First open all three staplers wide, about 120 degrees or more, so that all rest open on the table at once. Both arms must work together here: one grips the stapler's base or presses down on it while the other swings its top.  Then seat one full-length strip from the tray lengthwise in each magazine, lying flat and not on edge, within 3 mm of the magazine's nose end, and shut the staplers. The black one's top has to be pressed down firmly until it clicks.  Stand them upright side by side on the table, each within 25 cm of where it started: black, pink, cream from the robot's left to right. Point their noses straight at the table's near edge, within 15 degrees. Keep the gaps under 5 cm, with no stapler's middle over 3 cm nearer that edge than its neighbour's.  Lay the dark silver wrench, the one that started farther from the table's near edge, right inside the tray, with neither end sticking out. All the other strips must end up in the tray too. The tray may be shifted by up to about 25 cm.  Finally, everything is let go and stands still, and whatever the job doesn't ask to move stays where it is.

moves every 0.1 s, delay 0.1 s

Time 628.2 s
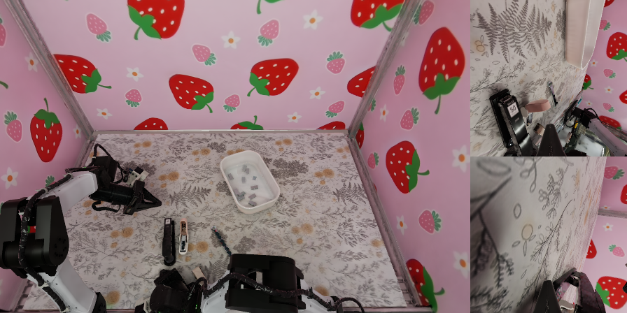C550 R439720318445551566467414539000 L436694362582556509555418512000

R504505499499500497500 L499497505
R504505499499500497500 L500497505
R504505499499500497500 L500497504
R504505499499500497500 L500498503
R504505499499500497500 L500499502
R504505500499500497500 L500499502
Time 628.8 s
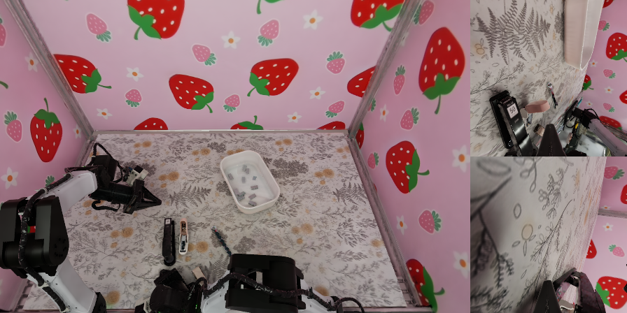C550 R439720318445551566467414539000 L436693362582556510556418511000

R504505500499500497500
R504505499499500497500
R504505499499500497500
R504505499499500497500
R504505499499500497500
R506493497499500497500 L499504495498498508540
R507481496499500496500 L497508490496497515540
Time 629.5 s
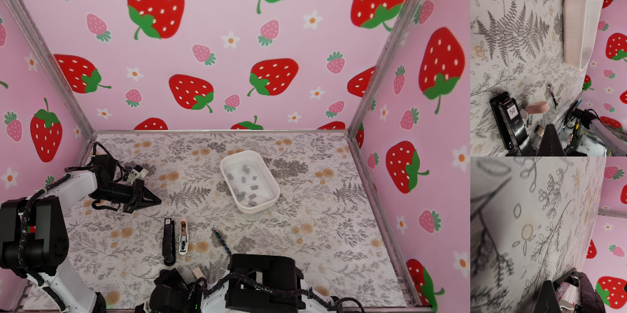C550 R439720318445551566467414539000 L436693363582556510556418510008

R516473497499500497500 L495509483495495523539
R520464499 L495509476494495527515
R511465500501501504500 L495509470494495530507
R498467501501501508500 L494510467493494531500
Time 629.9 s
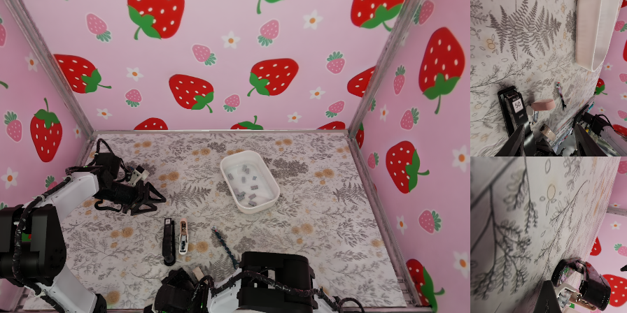C550 R448718317450557565458418540000 L437693359569571511570430512053

R490473501501501509500 L493511464492493532500
R490477502501501508500 L491511464492492532500
R490476502501501508500 L489510465493492532500
R489476502501500508500 L487510465493492533500
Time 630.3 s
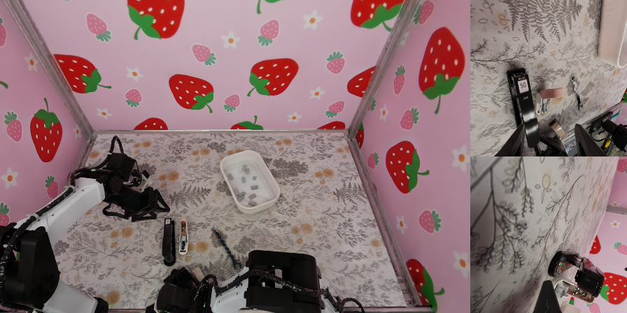C550 R449717317451557565458418540000 L440693351552585509584448513053

R490476502501500508500 L486509465494491533500
R490480502501500507500 L485508466495491533500
R492486501501500506500 L485506471497492532500
R494492501501500504500 L485504475499492532500
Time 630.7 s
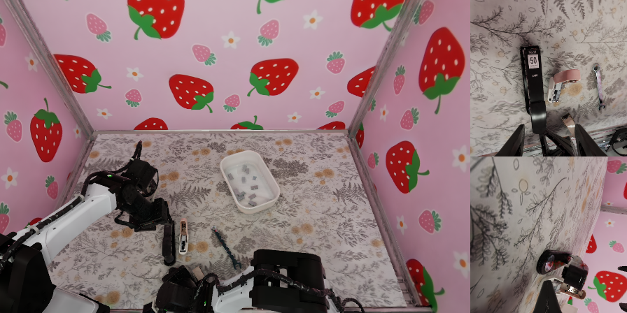C550 R447713317448555565462416540000 L442694342527596505595472516053

R495495501 L490506483501494525500
R496497501 L494509490502496519500
R497498501 L495513494502497514500
R498499501 L495512496502497512500
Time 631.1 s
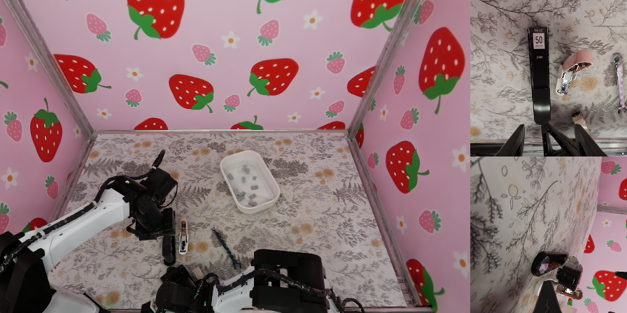C550 R446711317446553566465415540000 L444695336511599504598489515053

L493512496502497510500
L490513496501497509500
L487515495501497509500
L487516494500498509500
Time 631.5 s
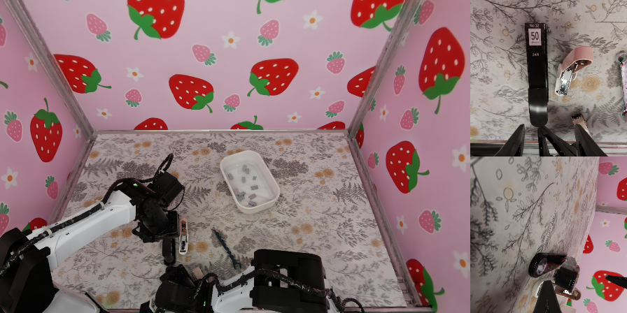C550 R446711317446553566465415539000 L446697335508600504599492515053

L488515493500498509500
L488514494500498509500
L488512495501498509500
L488510496501498509500
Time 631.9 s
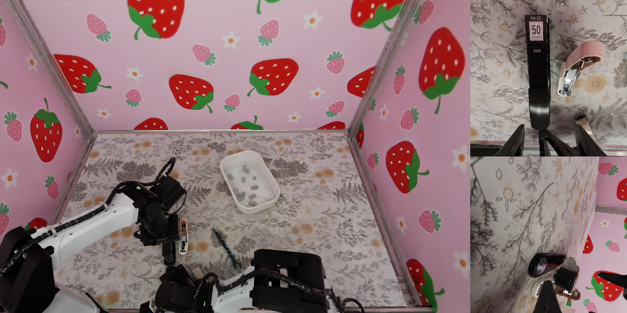C550 R446711317446552566465415539000 L446700333506600503599494515053

L488509497501498508500
L487508497501498508500
L487508497501498508500
L487507497501498508500
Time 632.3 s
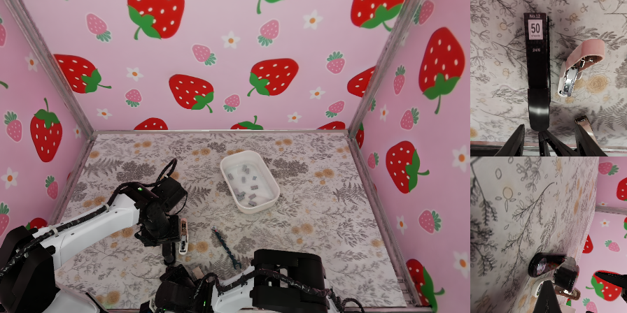C550 R446711317446552566465415539000 L446700333505600503599495515053

L489506498501498507500
L492503499501499505500
L494502499500499503500
L497501499
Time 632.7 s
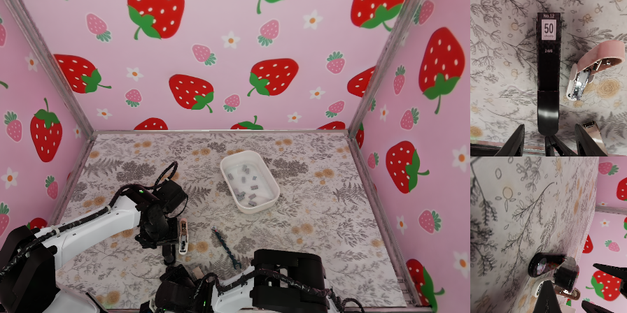C550 R446711317446552566465415539000 L443702333499600504599500516053

L498500499
hold
hold
hold
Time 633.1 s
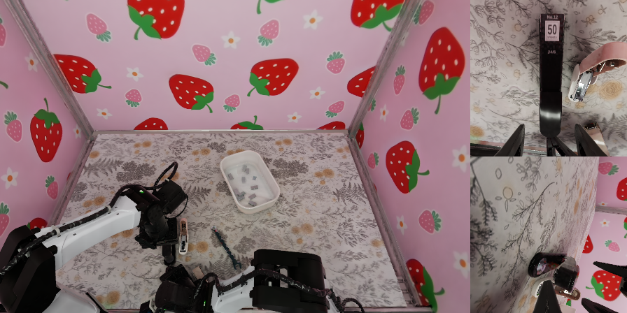C550 R446711317446552566465415539000 L443702332498600504599501517053

hold
hold
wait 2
L503505502501500499492
L506510504502500498492
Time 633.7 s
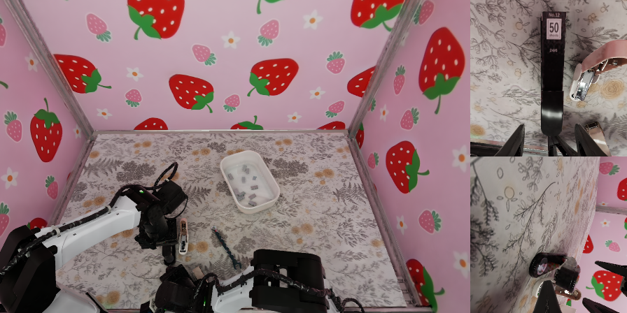C550 R446711317446553566465415539000 L443702332498600504599501517050

L506514504502500498500
L506515505503500497500
L506510505503500497500
L506508504503500497500
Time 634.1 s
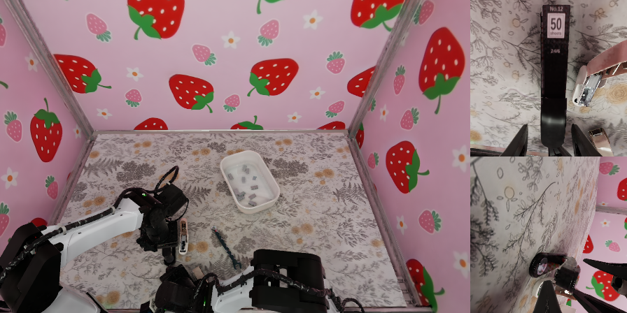C550 R446711317446553566465415539000 L442706332498600503599502517046

L506507504502500498500
L504509502
L504508501
L503508501501500499500
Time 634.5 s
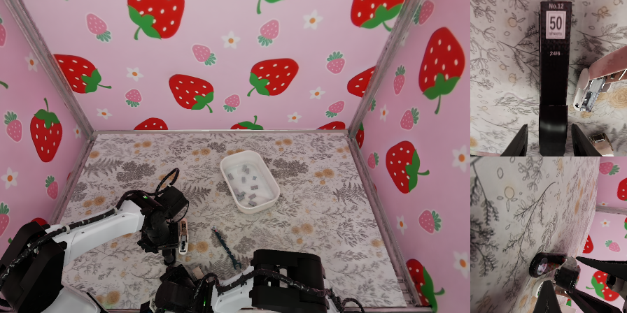C550 R446711317446553566465415539000 L442709332498600503599502517046

L504507501
L504506502
L504503502
L505501503
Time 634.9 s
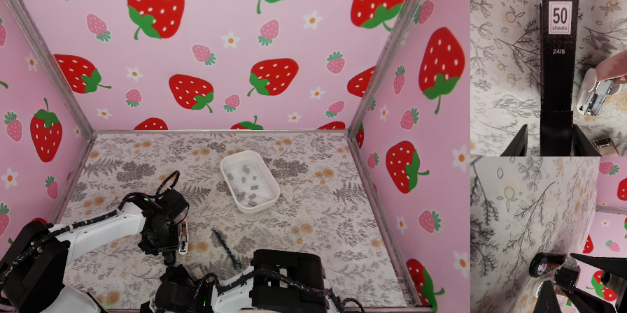C550 R446711317446553566465415539000 L442711331497600503599502516046

L504500503
L504500502
L504500502
L503500502
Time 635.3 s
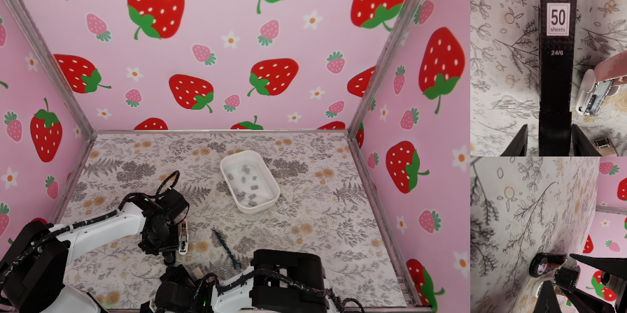C550 R446711317446553566465415539000 L442711331498600503599502516046

L502500501
hold
hold
hold
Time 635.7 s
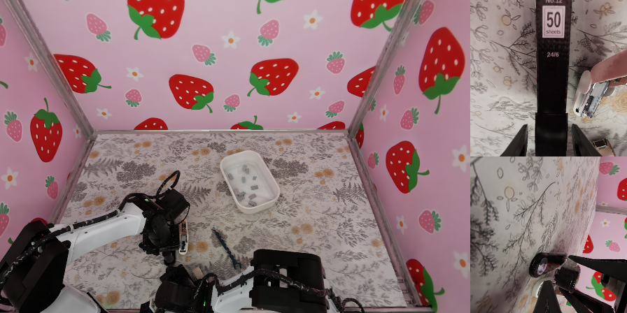C550 R446711317446553566465415539000 L443711332499600504599501517046

hold
L500500500499500500463
L500500500499500500463
L500500500499500500482
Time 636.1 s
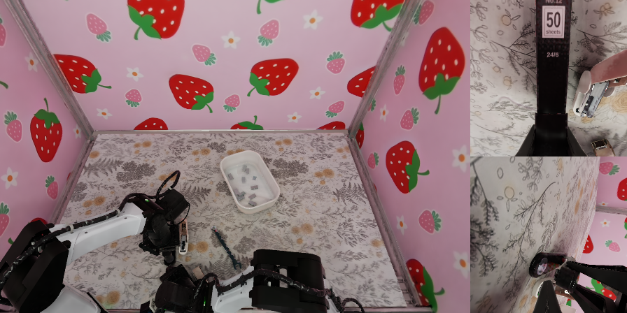C550 R446711317446553566465415539000 L443711332499600504599501517026

L500500500499500500483
L500500500499500500483
L500500500499500500483
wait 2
L498494500500508500490
L495488501501515499490
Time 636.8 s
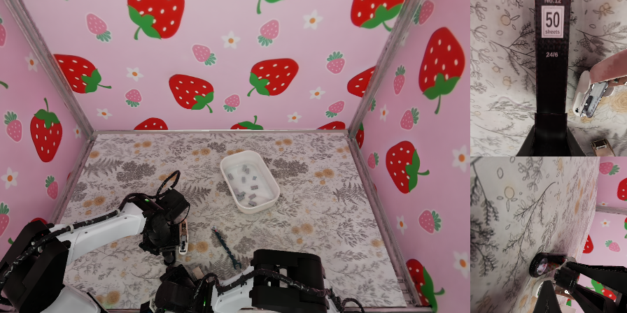C550 R446711317446553566465415539000 L443711332499600504599501516026

L492490499501515499490
L491492499501512499490
L492494498502508499490
L491497498502505499490
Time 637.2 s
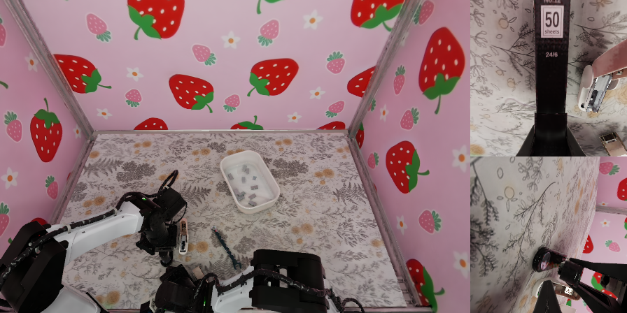C550 R446711317446553566465415539000 L441710331499600502600501506026

L491498498502504499490
L493498499502503499490
L495499499
L496499499
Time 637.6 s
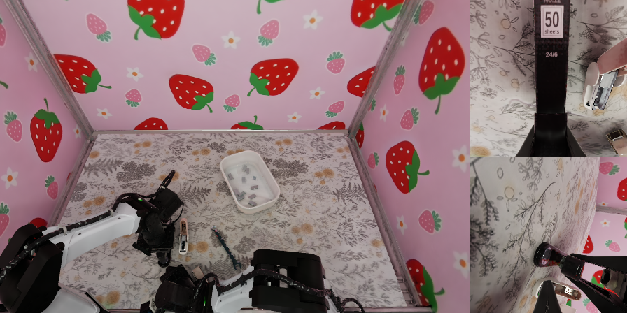C550 R446711317446553566465415539000 L440710331499600502600500502026

L496500499
L496501498
L496502498
L496501498
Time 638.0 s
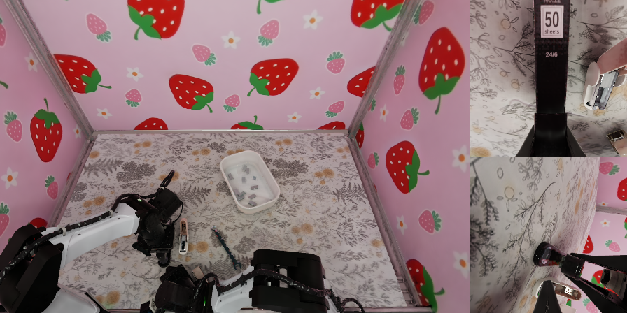C550 R446711317446553566465415539000 L440711331500600503600500502026

L496501498
L496501498
L496501498
L496501498
L497501499
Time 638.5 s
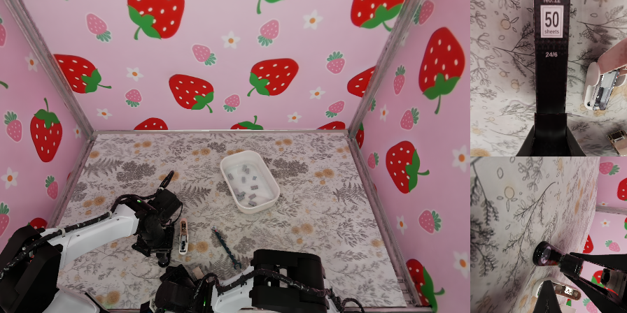C550 R446711317446553566465415539000 L439711331500600504600500502026

L497500499
L498500499
L498500499
hold
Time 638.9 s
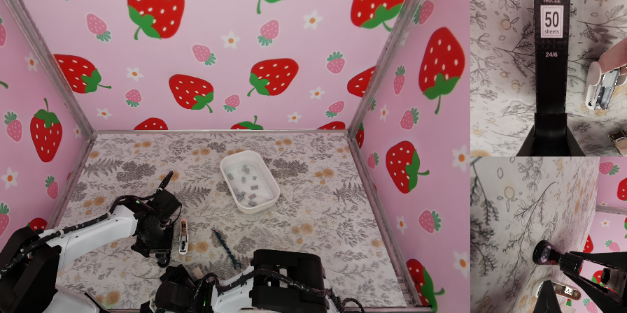C550 R446711317446553566465415539000 L439711331501600504600499501026

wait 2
R493506508
R486511515
R482514519
R486509515
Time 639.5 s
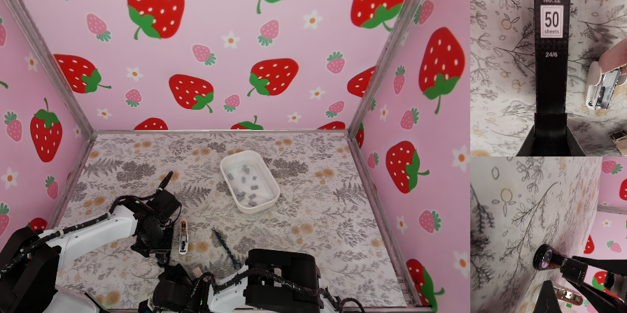C550 R444714320448553567464415539000 L439711331501600504600499501026

R488503510500498503500
R487499506500497504500
R488503503500497504500
R492506502499498502500
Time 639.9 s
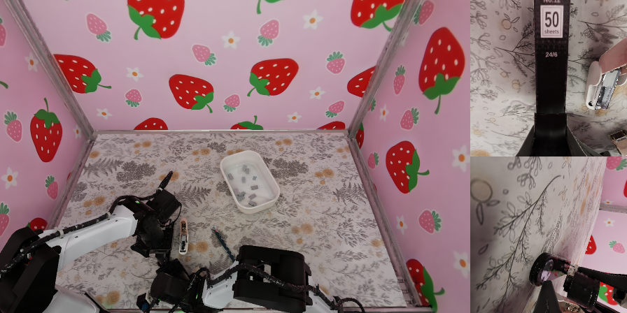C550 R441716324448553567465415539000 L439711331501600504600499501026

R496508500
R496504499499498502500
R496505499
R498508499499498501500
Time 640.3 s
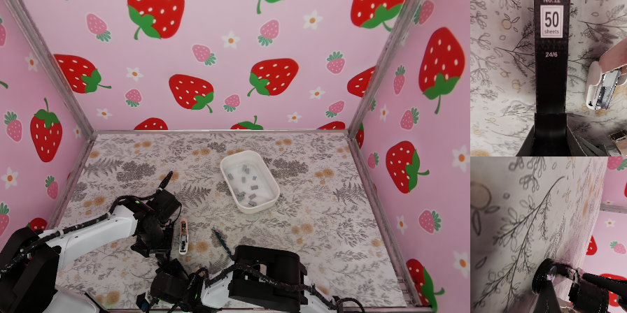C550 R440718324448552567466415539000 L439711331501600504600499501026

R499511498
R501513498499498498500
R502513497499497498500
R503513497498497497500
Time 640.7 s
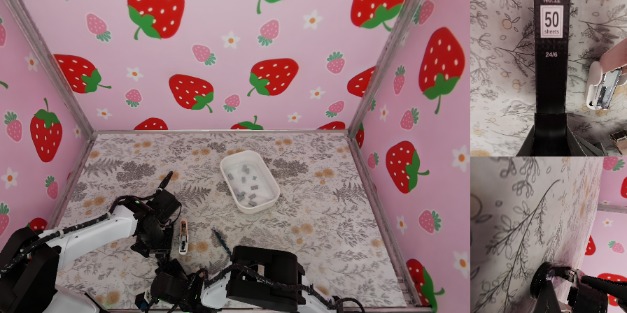C550 R439718324446550568468413539000 L439711331500600504600500501026

R504513497498497496500
R504513497498498496500
R504513497498497496500
R504513497498497496500
R504513497498498496500
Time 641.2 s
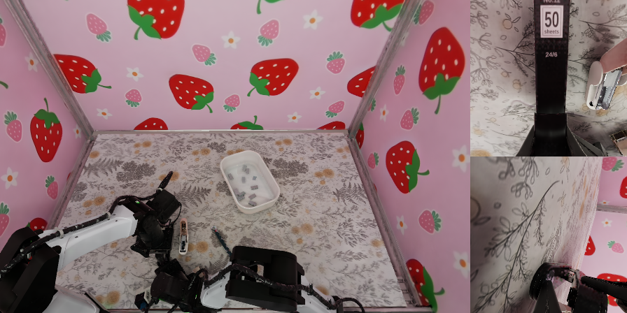C550 R439718324446550568468413539000 L439711331500600504600500501026

R504513497498498496500
R505512497498498496500
R505512498499499496500
R506512498499499496500 L498496495493501501490
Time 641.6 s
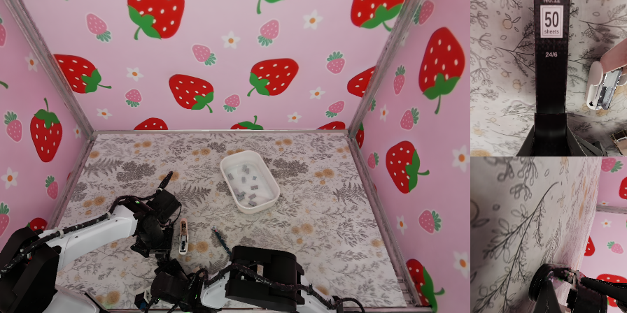C550 R439718324445550567469413538000 L439711331500600504600500501026

R506512498499499496500 L496492489486502502490
R506512498498499495500 L497488491482501501490
R507512498499499495500 L498485492480501501490
R507512498499499495500 L499486495481501500490
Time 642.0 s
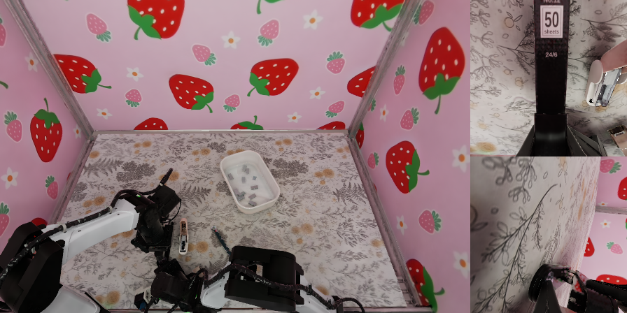C550 R438718324445549567469413538000 L438709331500600497600500501026

R507512498499499495500 L500487497483501500490
R507511498498500495500 L501489499486501500490
R508511498498500495500 L501492500489501500490
R508511498498500495500 L502495502492501500490
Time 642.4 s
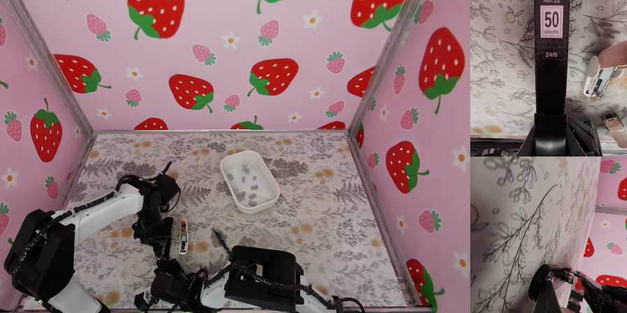C550 R438718324444549567469413538000 L438705332500599483600500502026

R508512498498500495500 L502496504493501500490
R508512498498500495500 L502497504495501499490
R508511498498500495500 L502498503496501499490
R508512498498500495500 L502499503
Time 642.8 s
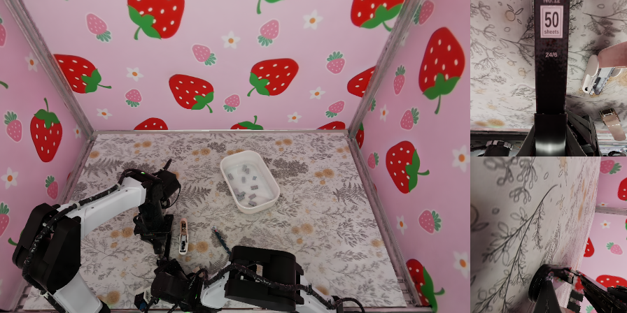C550 R438718324444549567469413538000 L438704333500597478600501502026

R508512498498500495500 L502500502
R508512498498500495500 L503500502
R508511498499500495500 L502500502
R508512498499500495500 L502500502
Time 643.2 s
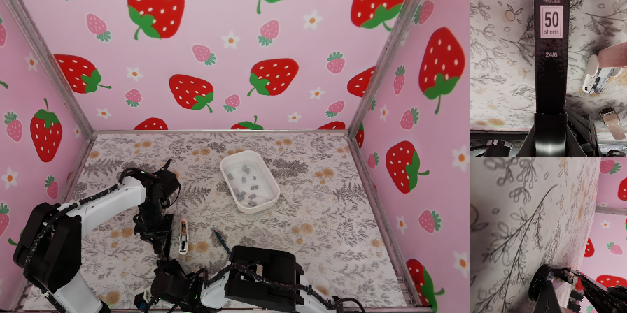C550 R438718324444549567469413538000 L438704333500597477600501502026

R508512498498500495500 L502500502
R508512498498500495500 L502501501
R508512498498500495500 L502501501
R508512498499500495500 L502501501
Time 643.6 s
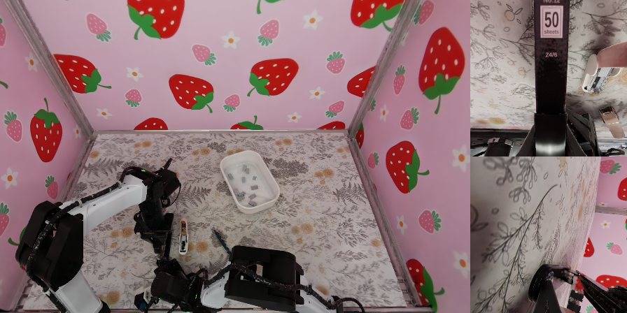C550 R438718324444549567469413538000 L438704333500597475600501502026

R508512498499500495500 L502501501
R508512498498500495500 L502501501
R508512498498500495500 L502501501
R508511498499500495500 L502501501
R508511498499500495500 L501501501
R508511498498500495500 L501501502
R508511498499500495500 L501501502
R508511498499500495500 L501501501
R507511498498500495500
R508511498498500495500 L501501501501500500518
R508511498499500495500 L500501501501500500518
R508511498499500495500 L500500500500499500514
R508511498499500495500 L499498498
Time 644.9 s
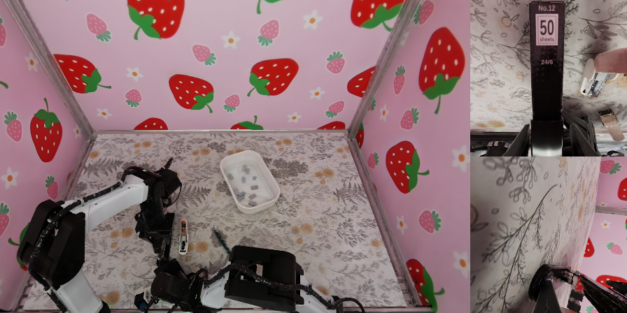C550 R438718324444549567469413538000 L439705334500597476600500501043

R508511498499500495500 L499497497
R508511498499500495500 L498497497
R508511498499500495500 L503477499501502495500
R508511498499500495500 L508457501502505490500
R508511498499500495500 L500458499504505482500
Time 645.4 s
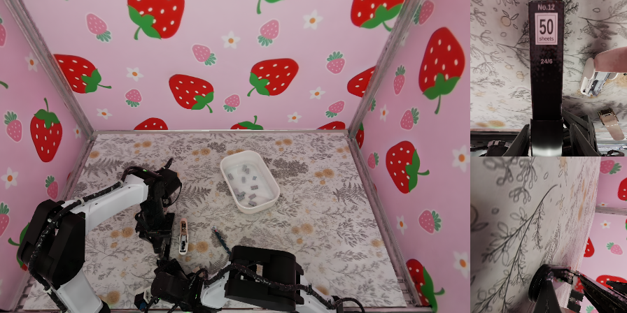C550 R438718324444549567469413538000 L439703334501597476600499500043

R508511498499500495500 L490467495506503476500
R508511498499500495500 L479483487504501474500
R508511498499500495500 L480493486504502473500
R507511498499500495500 L487498494507502472500
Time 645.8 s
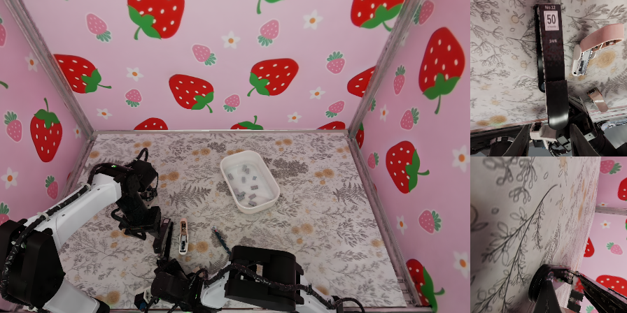C550 R438718324444549567469413538000 L433694333521596481598479501043

R507511498499500495500 L492498501511501471500
R507511498499500495500 L500501505513501470460
R507511498499500496500 L505504507515501470460
R507510498499500496500 L512508506515502470480
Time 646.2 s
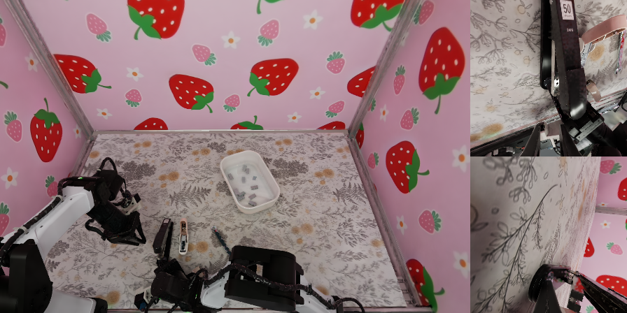C550 R438718324444549567469413538000 L427696330544589486590456505010

R507510498499500496500 L515509507516501470500
R507511498499500495500 L515509506515501471500
R507511498499500495500 L513508505513500474500
R507511498499500495500 L511506506511500479500
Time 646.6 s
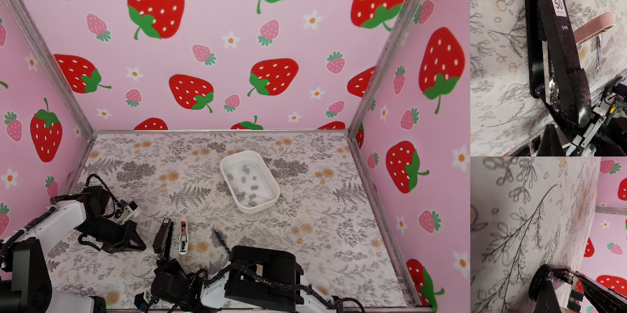C550 R438718324444549567469413538000 L429702328565576493576435504000

R507510498499500496500 L510505505508500483500
R507510498499500496500 L509504504507500485500
R507510498499500496500 L507503502505499487500
R507511498499500495500 L507503501504499488500
